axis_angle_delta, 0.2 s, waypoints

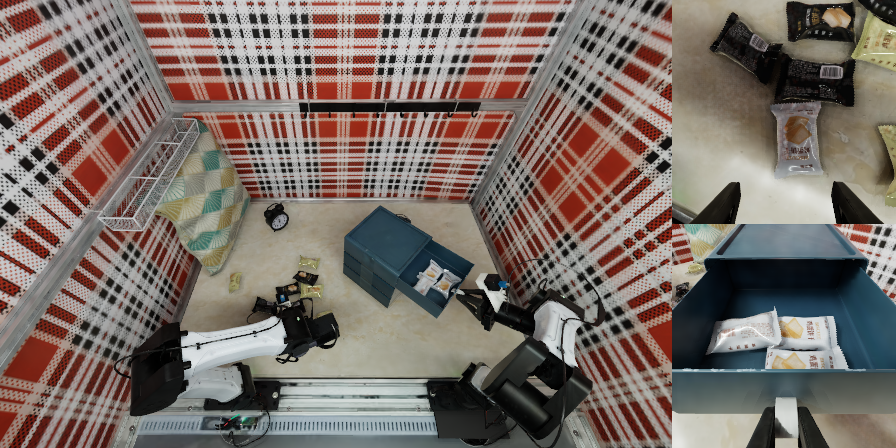R 211 -301 187, 62 70 -37, 75 -66 -1, 13. L 149 183 85, 43 25 -87, 37 -92 -8, 61. Camera -120 49 895, 64 0 -77, 0 -100 0

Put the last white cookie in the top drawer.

right rotation: -0.25 -0.93 -0.27 0.1; gripper: 0.0
left position: 0.6 -0.5 0.1; rotation: -0.81 -0.41 0.42 5.0; gripper: 6.1
